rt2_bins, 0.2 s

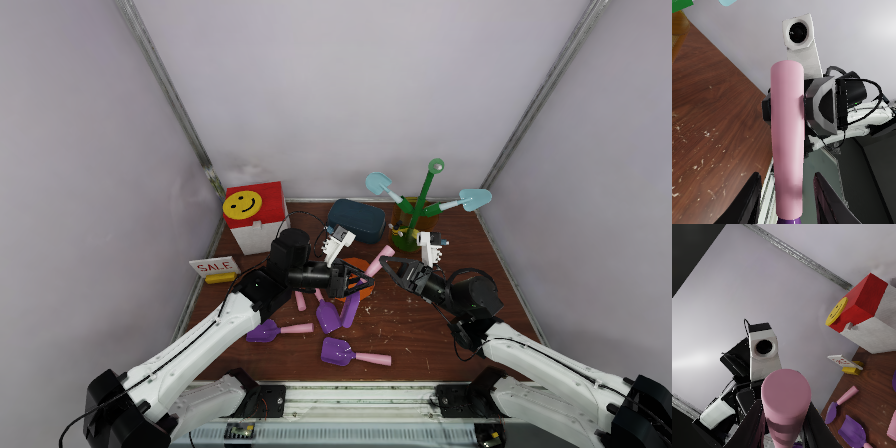R 239 -44 324, 43 87 24, 54 -3 -84, 23. L 208 0 299, 4 -97 -22, -68 -19 71, 42. Camera -49 63 800, 64 1 -77, 0 -100 -1

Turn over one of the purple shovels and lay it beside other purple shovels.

0 128 128 128 128 128 128 255 128 128 127 129 128 128 255
